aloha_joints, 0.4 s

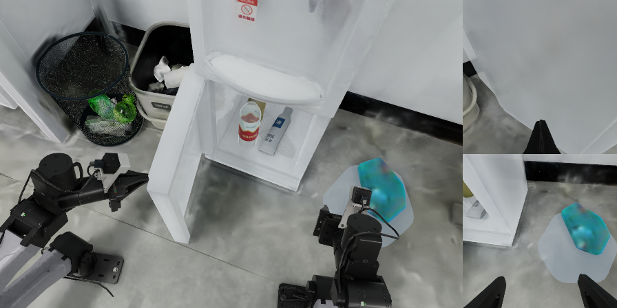R joints 2 19 39 -56 7 4, 180 -317 198, 81 -8 -58, -10 -100 1, 78. L joints -19 28 30 -20 40 12, 179 137 240, 48 -84 -25, -87 -49 0, 0. Camera -98 -93 939, 47 6 -88, 15 -99 1
[-0.336, 0.495, 0.529, -0.344, 0.700, 0.210, 0.00, 0.038, 0.333, 0.689, -0.970, 0.124, 0.077, 0.85]

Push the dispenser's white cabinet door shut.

[-0.336, 0.495, 0.529, -0.344, 0.700, 0.210, 0.00, 0.055, 0.302, 0.690, -0.911, 0.137, 0.084, 0.86]
